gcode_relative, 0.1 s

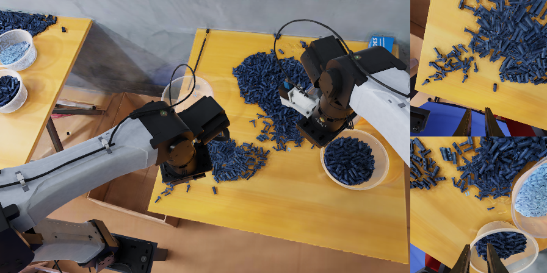R 326 -126 113, 1 1 -100, 79 -61 1, 21. L 201 130 95, 1 -1 -100, 43 -90 2, 17. Camera 49 -3 720, 36 18 -92, 20 -97 -11

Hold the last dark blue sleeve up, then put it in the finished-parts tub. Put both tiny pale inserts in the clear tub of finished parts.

T1 G91 G1 X-0.9 Y4.0 Z-9.3 A-0.1 B0.4 C1.1 S20.6
T2 G91 G1 X-0.3 Y-6.5 Z-4.4 A-0.1 B-0.1 C0.2 S17.3
